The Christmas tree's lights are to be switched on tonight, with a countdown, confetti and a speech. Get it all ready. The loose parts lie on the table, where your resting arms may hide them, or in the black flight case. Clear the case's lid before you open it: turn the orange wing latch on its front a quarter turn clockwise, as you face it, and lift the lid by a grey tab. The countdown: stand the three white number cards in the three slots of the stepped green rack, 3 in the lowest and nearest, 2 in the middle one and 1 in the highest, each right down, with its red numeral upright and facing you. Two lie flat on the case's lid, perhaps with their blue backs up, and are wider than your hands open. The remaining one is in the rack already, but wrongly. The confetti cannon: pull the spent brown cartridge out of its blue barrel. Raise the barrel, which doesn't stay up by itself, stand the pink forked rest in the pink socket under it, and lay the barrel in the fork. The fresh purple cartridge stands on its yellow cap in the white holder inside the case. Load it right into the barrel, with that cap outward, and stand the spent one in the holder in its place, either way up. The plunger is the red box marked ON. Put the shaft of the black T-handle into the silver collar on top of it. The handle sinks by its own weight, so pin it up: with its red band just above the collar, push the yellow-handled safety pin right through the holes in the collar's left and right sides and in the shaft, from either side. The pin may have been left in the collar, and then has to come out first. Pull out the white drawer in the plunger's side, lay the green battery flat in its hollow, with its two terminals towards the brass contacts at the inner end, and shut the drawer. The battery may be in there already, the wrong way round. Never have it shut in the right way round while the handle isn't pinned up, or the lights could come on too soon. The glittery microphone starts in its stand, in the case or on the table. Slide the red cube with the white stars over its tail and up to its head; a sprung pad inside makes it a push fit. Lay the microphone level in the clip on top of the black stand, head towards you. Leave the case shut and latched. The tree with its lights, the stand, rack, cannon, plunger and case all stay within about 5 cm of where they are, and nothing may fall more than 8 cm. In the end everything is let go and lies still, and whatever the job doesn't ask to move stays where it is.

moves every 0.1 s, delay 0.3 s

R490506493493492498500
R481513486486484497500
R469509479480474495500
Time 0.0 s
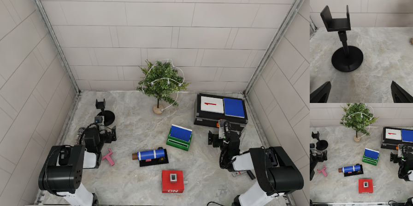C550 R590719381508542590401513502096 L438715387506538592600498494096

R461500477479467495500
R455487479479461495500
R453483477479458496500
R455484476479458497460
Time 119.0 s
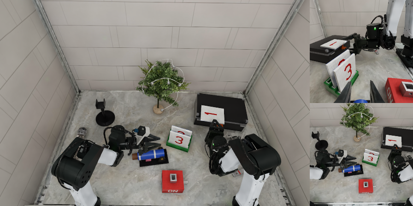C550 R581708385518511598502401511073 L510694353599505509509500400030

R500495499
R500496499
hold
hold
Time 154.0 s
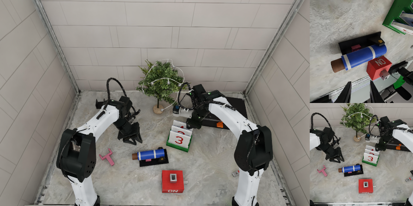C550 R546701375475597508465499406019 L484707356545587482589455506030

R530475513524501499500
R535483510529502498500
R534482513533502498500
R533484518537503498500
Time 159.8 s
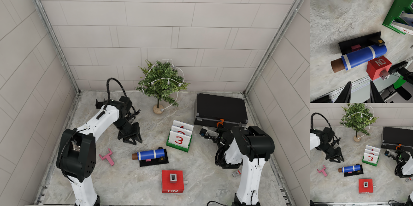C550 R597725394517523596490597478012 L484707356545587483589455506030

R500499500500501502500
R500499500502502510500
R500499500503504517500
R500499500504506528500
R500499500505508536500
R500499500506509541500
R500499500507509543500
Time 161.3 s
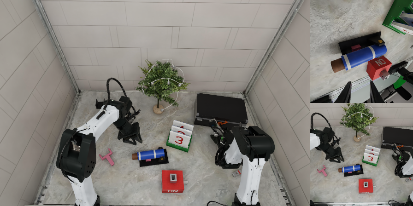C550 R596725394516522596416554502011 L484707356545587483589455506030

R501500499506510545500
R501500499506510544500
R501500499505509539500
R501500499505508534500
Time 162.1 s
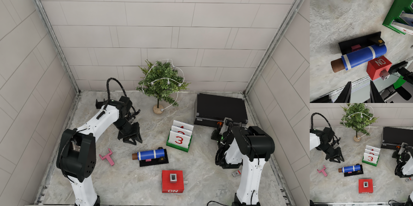C550 R596724395516521596404482520011 L484707356545587483589455506030

R500500499501502507500
R500501499501502506500
R500500499501502506520
R500500499500502505519
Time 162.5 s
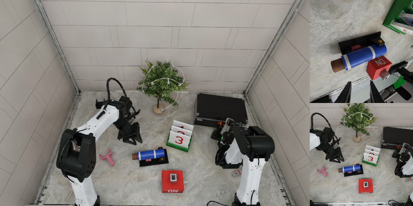C550 R596724395516521596405478521013 L484707356545587483589455506030

R500501499500501502512
hold
hold
R501499499500500497500
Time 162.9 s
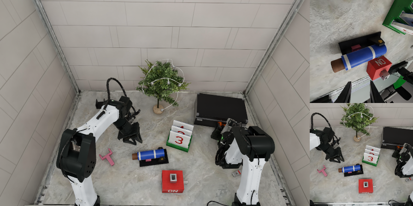C550 R596724395517521596407470523032 L484707356545587483589455506030

R499496489500500497500
R496492479501500497500
R499491467499498496500
R500484464499497494500
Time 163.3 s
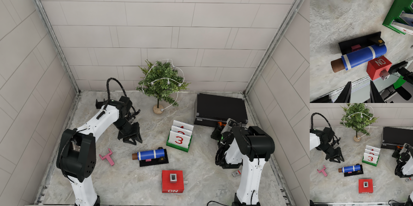C550 R596724394517522596407470523032 L484707356545587483589455506030

R512480476500494492500
R521481488499492490500
R539490499499491488500
R547500502498490486500
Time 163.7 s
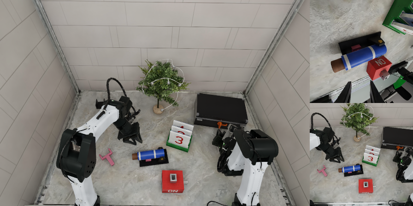C550 R596723383516526595406475522032 L484707356545587483589455506030

R547505502500490483468
R543505503502491481468
R528507503502492484487
R520504505503494487500
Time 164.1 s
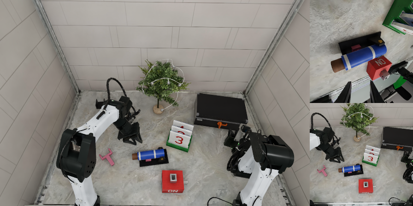C550 R615720382519523595404485523013 L484707356545587483589455506030

R507498507504495491500
R501496505503496494500
R497496503502496496500
R498497502502497497500
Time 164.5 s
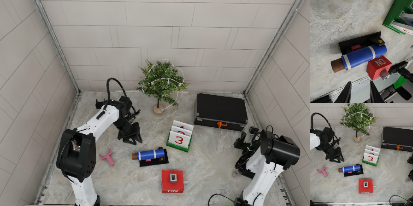C550 R625724382519522596402497520000 L484707356545587483589455506030

R498497502502498498500
R499497501502498498500
hold
hold
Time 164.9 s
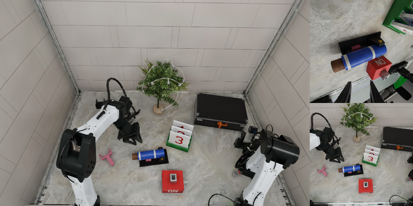C550 R624723383518521596402499518000 L484707356545587483589455506030

hold
hold
hold
hold
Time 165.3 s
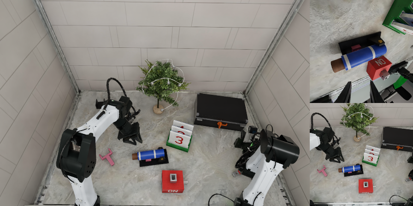C550 R624723383516519597401500517000 L484707356545587483589455506030

R501503505499501501500
R501505510498501501500
R501505514
R500507514496501502500
R499510513495501502500
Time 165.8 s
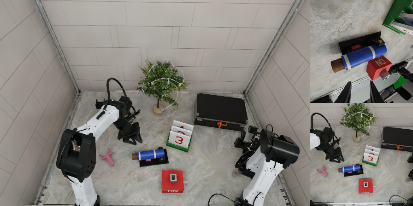C550 R625722384516518597401500517000 L484707356545587483589455506030

R498512513495500503500
R498505508496500502500
R498498504496501502500
R497491501496501502500
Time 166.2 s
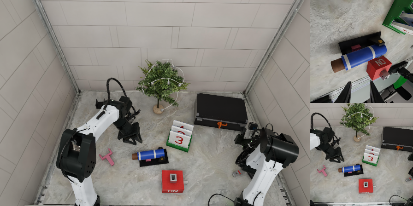C550 R626722389516519597401500516000 L484707356545587483589455506030

R496484501497501502500
R497474502
R497469504498501501500
R498458508
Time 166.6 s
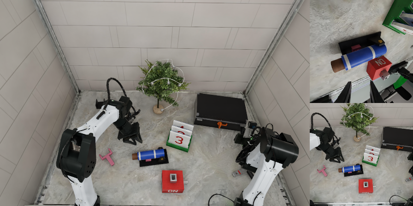C550 R626722389516523596401499517000 L484707356545587483589455506030

R499449513
R500445520504500499500
R501443525505500499500
R501442527506501498500
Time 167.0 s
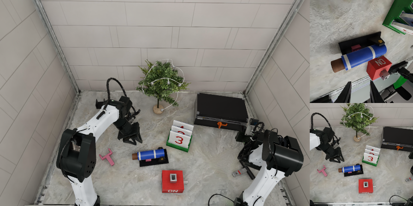C550 R626717389516529594402498517000 L484707356545587483589455506030

R500443527506501499500
R500446527505501499500
R500448528505501499500
R501451529505501499500
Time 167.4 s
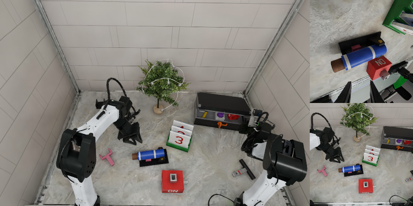C550 R628705396516527595401498517000 L484707356545587483589455506030

R500452529504501500500
R501456531504501500500
R501459534504501500500
R501465537504501500500
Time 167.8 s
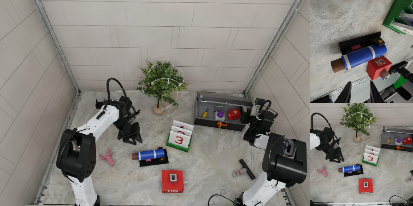C550 R629694405516525596401499516000 L484707356545587483589455506030

R501471537504502500500
R501476537503502501500
R501479536503501501500
R501482533503501501500
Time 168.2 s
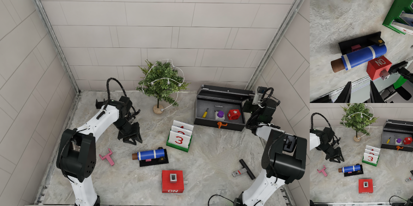C550 R631685416516522596401500516000 L484707356545587483589455506030

R500485530
R499488528
R499489528
R499490526502502501500
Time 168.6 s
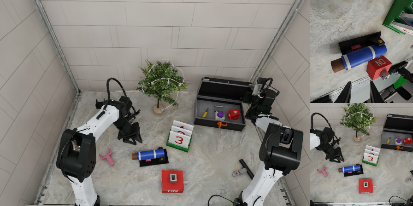C550 R633681427516520597401500516000 L484707356545587483589455506030

R498491524503501501500
R497491516
R496492509
R495492504
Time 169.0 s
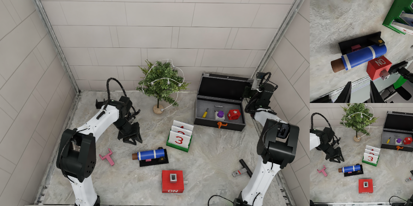C550 R635681435516519597401500516000 L484707356545587483589455506030

R495494503
R495494503
R495494503
R496495502
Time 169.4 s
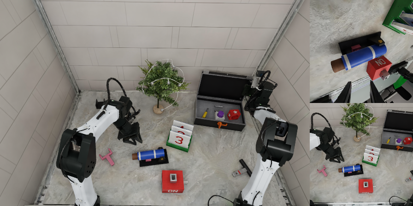C550 R635680437516518597401500516000 L484707356545587483589455506030

R498498501
hold
hold
hold
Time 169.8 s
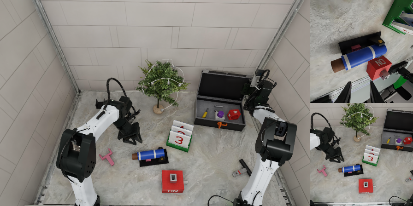C550 R634678438516516597401499516000 L484707356545587483589455506030

hold
hold
hold
hold
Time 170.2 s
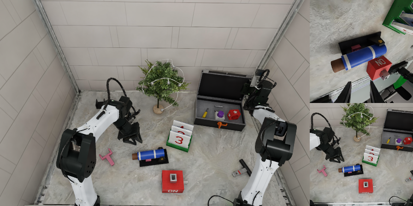C550 R634679438516517597401499517000 L484707356545587483589455506030

hold
R500496488 L489506504500495505540
R499494477501500499500 L478512508500490509540
R492496463497499498540 L457521509498483515539
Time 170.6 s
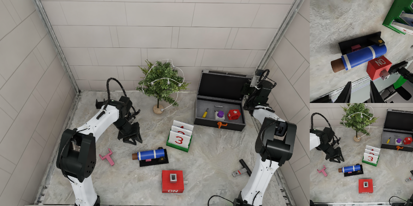C550 R634679438516517597401499517000 L484707356545587483589455506030

R484490455496498497540 L442528510497477520518
R464483454491493494540 L430528506496472523510
R447487454486489492531 L425525503497471525500
R431496456481484490524 L424518497497471525500
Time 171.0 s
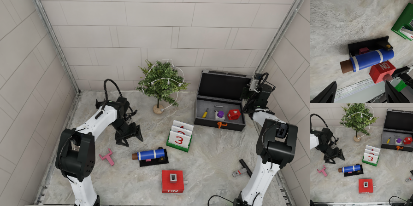C550 R632683430516524596401499517039 L475712358538591485592465519086

R421508456477481489509 L424513495497471525500
R423519455476479488500 L436514494498475521500
R427525451475479488500 L447518493499479517500
R430526449476477487500 L467521493498487512500
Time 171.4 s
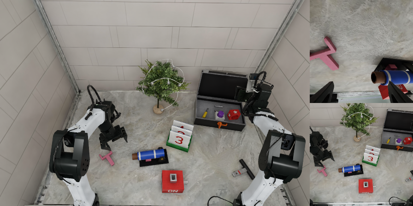C550 R613675419506533594400507504069 L452718357521597489587486547086

R430524448478476487500 L481522494498492508500
R431521447480474487500 L490515499500496505500
R432518447482472487500 L493511500500498503500
R433516447485471488500 L494507500500498503500
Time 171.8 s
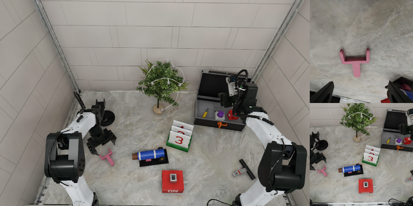C550 R588678408489552585404516478069 L441723355511599489579498561086

R432511449487469489500 L494505500499498503500
R430507450490467491500 L494505498499498503500
R430505452492466492500 L495505498498499503500
R430508452493465494500 L495505498
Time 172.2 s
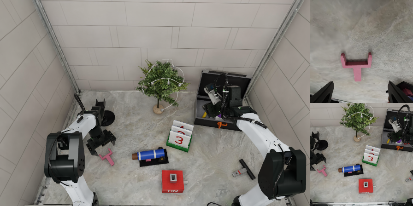C550 R566685395474568569416520449069 L440724355510599491579498561086

R430512453492465495500 L497504498
R430518454492465497500 L498504498
R430525455492465497500 L499503499
R433532453491466498500 L500502499
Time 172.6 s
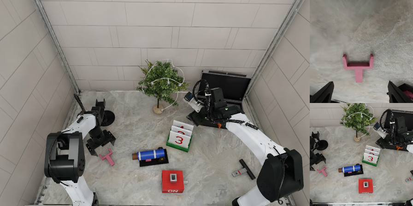C550 R542685383459574553440522423069 L439725355508599490579500562086

R435533453491467499500
R437534453491468501500
R438534453491470502500
R441538452491472503500
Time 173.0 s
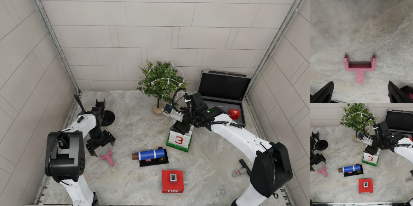C550 R520693371447578532469517406069 L439726355507599489578501562086

R443540453491474504500
R452539459491478504500
R459537466492482504500
R471529475494488503500
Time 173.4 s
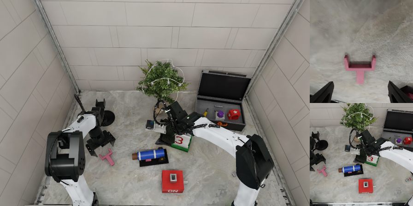C550 R501706358442581509496508400069 L439726355507599489578501562086

R478522481495491503500
R487511487496494503500
R492505491497496502500
R496502493497496502500
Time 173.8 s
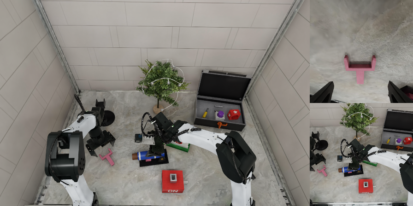C550 R491717350441581497509502400069 L439726355507599489578501562086

R497502493497497502500
R498503492496497501500
R499504491496497501500
R499505492496497500500
